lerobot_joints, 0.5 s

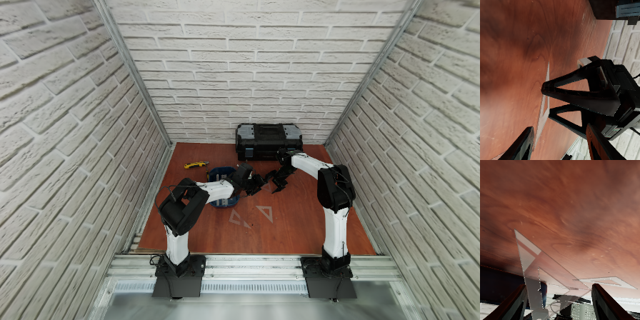R joints 17 126 95 -62 -31 65, 362 -105 47, -21 48 -85, -78 -61 -15, 62. L joints -38 111 64 8 24 -72, 351 -60 89, 30 -75 -58, 23 -54 81, 56. Camera -48 65 799, 63 0 -78, 0 -100 1
{"right_j1.pos": 16.6, "right_j2.pos": 126.2, "right_j3.pos": 95.3, "right_j4.pos": -62.4, "right_j5.pos": -31.2, "right_j6.pos": 64.9, "right_grip.pos": 70, "left_j1.pos": -38.3, "left_j2.pos": 111.4, "left_j3.pos": 63.9, "left_j4.pos": 7.9, "left_j5.pos": 23.8, "left_j6.pos": -71.8, "left_grip.pos": 63}

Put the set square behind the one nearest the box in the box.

{"right_j1.pos": 15.8, "right_j2.pos": 126.0, "right_j3.pos": 94.6, "right_j4.pos": -62.0, "right_j5.pos": -33.5, "right_j6.pos": 63.7, "right_grip.pos": 64, "left_j1.pos": -38.7, "left_j2.pos": 115.3, "left_j3.pos": 65.5, "left_j4.pos": 9.1, "left_j5.pos": 21.8, "left_j6.pos": -72.8, "left_grip.pos": 63}
